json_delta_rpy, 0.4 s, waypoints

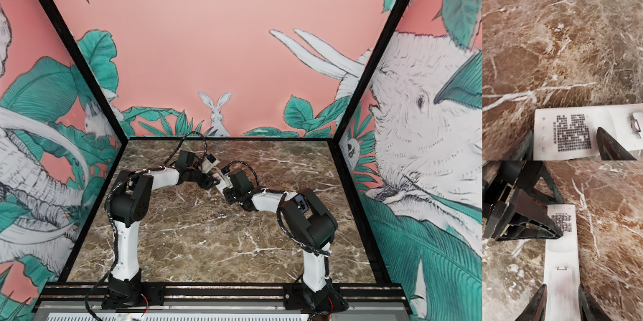R 395 -2 52, 57 42 -70, 60 -80 1, 33. L 472 70 27, 34 -68 -65, -80 -57 17, 64. Camera -119 -57 880, 63 0 -77, 1 -100 0

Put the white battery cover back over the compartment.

{"right": {"position": {"x": 1.0, "y": 0.4, "z": 0.9}, "rotation": {"roll": 0.2, "pitch": -0.4, "yaw": 0.0}, "grip": 0.31}, "left": {"grip": 0.70}}
